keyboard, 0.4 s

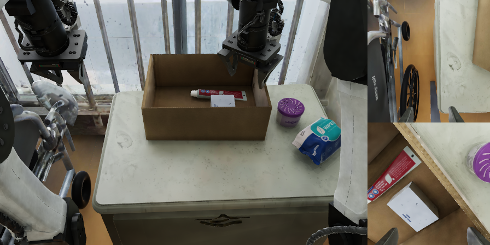R 133 426 566, 5 100 7, 77 1 -64, 72. L -223 355 480, 0 97 26, 100 0 -1, 37. Camera 550, -2 71 71, 100 2 0

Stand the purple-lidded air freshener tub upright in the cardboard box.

R> d30 s1 k1 e15 j1
